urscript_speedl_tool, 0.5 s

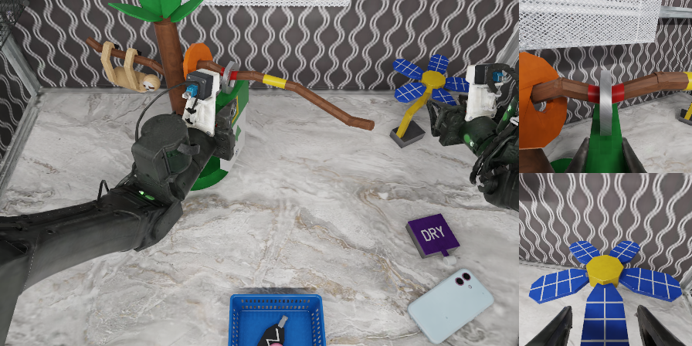R 362 537 539, -17 24 96, 98 0 18, 61. L -55 477 475, 37 5 93, 93 1 -37, 27. Camera 714, 1 82 57, 100 -1 0

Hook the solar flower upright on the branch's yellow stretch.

speedl(in_tool([0.000, 0.000, 0.000, 0.00, 0.00, 0.00]), a=5) # right
rq_move(84) # right
speedl(in_tool([0.000, 0.000, 0.000, 0.00, 0.00, 0.00]), a=5) # left
rq_move(255) # left
